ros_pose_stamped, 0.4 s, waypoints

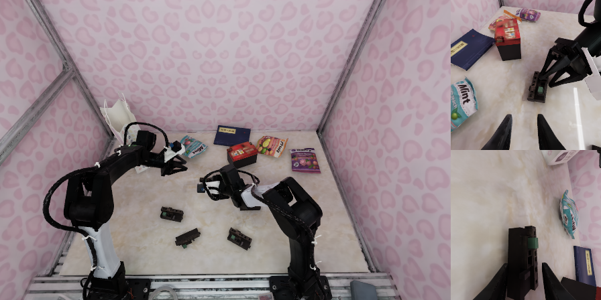R 392 -1 45, 56 57 -60, 76 -4 65, 42. L 431 116 129, 16 -82 -54, -98 -21 2, 32. Camera -121 -61 880, 65 0 -76, -1 -100 -1
right_pose: {position: {x: 0.3921, y: -0.0012, z: 0.0445}, orientation: {x: 0.570, y: 0.691, z: 0.444, w: 0.036}}
right_gripper: {position: 0.0416}
left_pose: {position: {x: 0.4312, y: 0.1158, z: 0.1292}, orientation: {x: 0.686, y: -0.549, z: 0.365, w: 0.308}}
left_gripper: {position: 0.0325}

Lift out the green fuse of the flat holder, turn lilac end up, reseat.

right_pose: {position: {x: 0.3660, y: -0.0109, z: 0.0825}, orientation: {x: 0.626, y: 0.667, z: 0.365, w: -0.174}}
right_gripper: {position: 0.0619}
left_pose: {position: {x: 0.4310, y: 0.1164, z: 0.1291}, orientation: {x: 0.683, y: -0.552, z: 0.370, w: 0.305}}
left_gripper: {position: 0.0320}
